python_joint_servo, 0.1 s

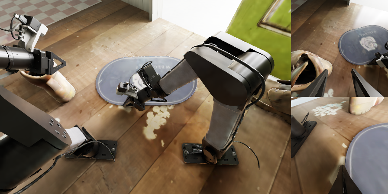R joints 42 108 44 11 -45 -36, 196 116 14, -16 81 -56, 99 12 -11, 0. L joints 46 67 70 -68 39 53, 244 333 238, 67 -20 -71, -28 -96 1, 58. Camera -81 -4 546, 52 5 -85, 4 -100 -3
right.servo_j([0.738, 1.876, 0.765, 0.189, -0.778, -0.633])
right.gripper.move(0.000)
left.servo_j([0.801, 1.161, 1.215, -1.187, 0.687, 0.924])
left.gripper.move(0.058)

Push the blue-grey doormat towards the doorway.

right.servo_j([0.671, 1.910, 0.839, 0.161, -0.651, -0.659])
